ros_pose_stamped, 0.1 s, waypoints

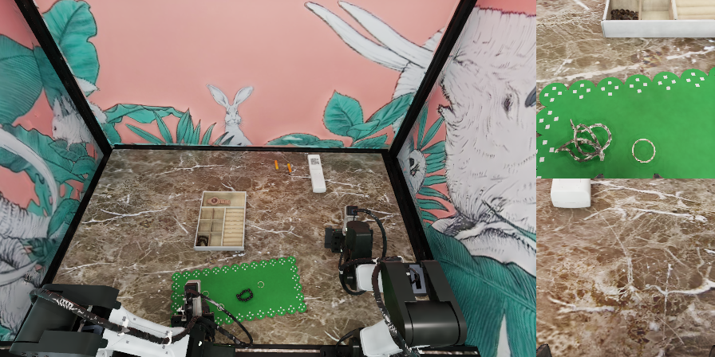R 356 -312 57, 83 -10 -55, -7 -99 8, 91. L 133 117 47, 83 8 -55, 8 -100 -2, 28. Camera -111 -60 884, 63 -1 -78, 1 -100 2
right_pose: {position: {x: 0.3558, y: -0.3125, z: 0.0567}, orientation: {x: 0.880, y: -0.011, z: 0.471, w: 0.052}}
right_gripper: {position: 0.0906}
left_pose: {position: {x: 0.1328, y: 0.1170, z: 0.0468}, orientation: {x: -0.879, y: -0.030, z: -0.476, w: 0.030}}
left_gripper: {position: 0.0278}

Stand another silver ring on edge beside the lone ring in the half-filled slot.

right_pose: {position: {x: 0.3559, y: -0.3123, z: 0.0569}, orientation: {x: 0.880, y: -0.011, z: 0.472, w: 0.052}}
left_pose: {position: {x: 0.1361, y: 0.1082, z: 0.0537}, orientation: {x: -0.868, y: -0.036, z: -0.495, w: 0.014}}
left_gripper: {position: 0.0289}
